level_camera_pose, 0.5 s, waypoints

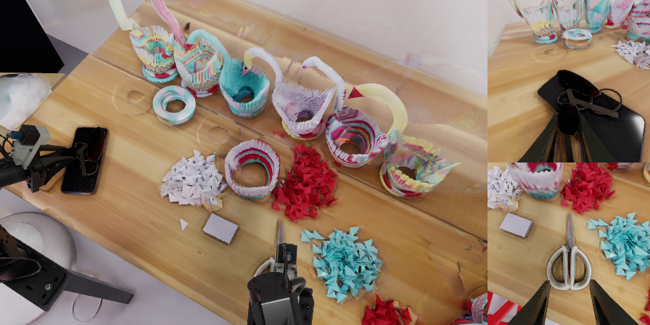R 64 707 72, 7 83 55, 99 -1 -11, 55. L -404 753 360, 70 47 54, 61 0 -79, 29. Camera 778, 0 91 41, 100 0 0
R516677268507583555599499489055 L399688340570547554561500421029

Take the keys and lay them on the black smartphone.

L399688339571546553561499420017
